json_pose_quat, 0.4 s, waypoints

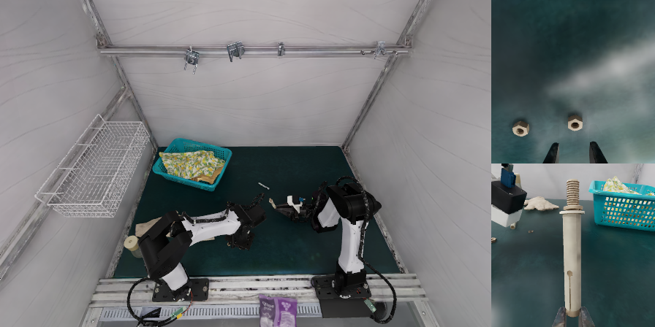R 304 -89 58, 16 98 -10, 99 -15 6, 10. L 152 80 40, 0 0 -100, -40 -91 0, 23. Camera -126 68 882, 65 -2 -76, -2 -100 1
{"right": {"position": [0.304, -0.089, 0.058], "rotation": [0.420, -0.548, -0.498, -0.525], "gripper": 0.010}, "left": {"position": [0.152, 0.080, 0.040], "rotation": [0.001, 0.978, -0.206, 0.000], "gripper": 0.023}}

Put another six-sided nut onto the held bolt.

{"right": {"position": [0.305, -0.089, 0.058], "gripper": 0.000}, "left": {"position": [0.151, 0.081, 0.012], "rotation": [-0.003, 0.977, -0.215, -0.004], "gripper": 0.024}}
